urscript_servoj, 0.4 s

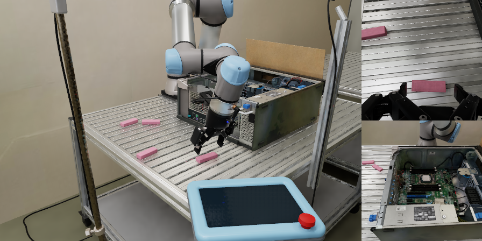R joints 50 -44 67 -96 -101 -30, 582 -372 42, -33 5 -94, 14 99 0, 88. Camera 1218 -1045 525, -70 61 -39, 66 75 0
servoj([0.8786, -0.7599, 1.1731, -1.6769, -1.7589, -0.5315])
rq_move(0)

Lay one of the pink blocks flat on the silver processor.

servoj([0.8760, -0.7469, 1.2014, -1.7122, -1.7644, -0.5430])
rq_move(1)
